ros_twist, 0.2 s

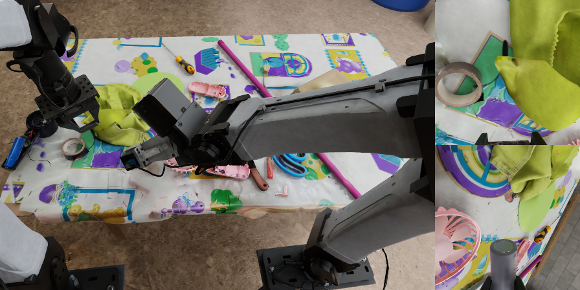R 276 16 97, 70 16 -69, 62 34 71, 18. L 321 207 82, 5 -10 -99, 50 -86 11, 37. Camera -84 0 556, 56 -11 -82, -12 -99 6

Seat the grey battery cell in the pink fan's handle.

right_twist: {linear: {x: -0.037, y: -0.067, z: -0.016}, angular: {x: -0.01, y: 0.50, z: -0.49}}
right_gripper: {position: 0.000}
left_twist: {linear: {x: -0.048, y: 0.116, z: -0.054}, angular: {x: 0.49, y: -0.29, z: 0.05}}
left_gripper: {position: 0.000}
